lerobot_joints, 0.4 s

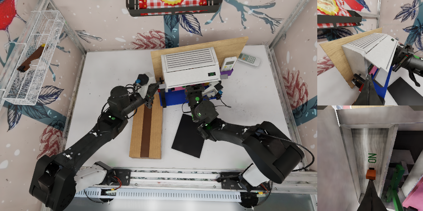R joints 41 100 41 69 31 84, 400 -66 233, 97 18 15, 15 3 -99, 0. L joints -26 76 42 25 22 3, 350 65 243, 66 -73 -16, -74 -67 0, 0. Camera 0 5 853, 39 8 -92, 3 -100 -8
{"right_j1.pos": 41.5, "right_j2.pos": 99.7, "right_j3.pos": 40.7, "right_j4.pos": 69.3, "right_j5.pos": 30.7, "right_j6.pos": 84.3, "right_grip.pos": 0, "left_j1.pos": -25.6, "left_j2.pos": 75.9, "left_j3.pos": 41.8, "left_j4.pos": 24.6, "left_j5.pos": 22.2, "left_j6.pos": 3.2, "left_grip.pos": 0}

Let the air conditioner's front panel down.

{"right_j1.pos": 51.8, "right_j2.pos": 86.0, "right_j3.pos": 31.2, "right_j4.pos": 59.5, "right_j5.pos": 40.8, "right_j6.pos": 86.3, "right_grip.pos": 0, "left_j1.pos": -26.1, "left_j2.pos": 76.1, "left_j3.pos": 41.3, "left_j4.pos": 24.7, "left_j5.pos": 23.2, "left_j6.pos": 3.5, "left_grip.pos": 0}
